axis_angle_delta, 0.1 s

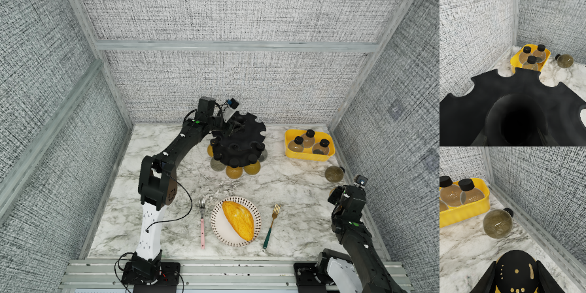R 266 -434 137, 74 -52 -42, -58 -82 0, 41. L 521 -17 252, 39 -85 -37, -91 -42 2, 38. Camera -126 66 888, 63 0 -77, 0 -100 0

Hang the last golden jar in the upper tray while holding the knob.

right position: 1.8 3.2 1.8; rotation: 0.00 -0.06 1.00 10.9; gripper: 3.5
left position: 0.0 0.4 -0.3; rotation: 0.18 0.09 0.98 5.6; gripper: 3.2
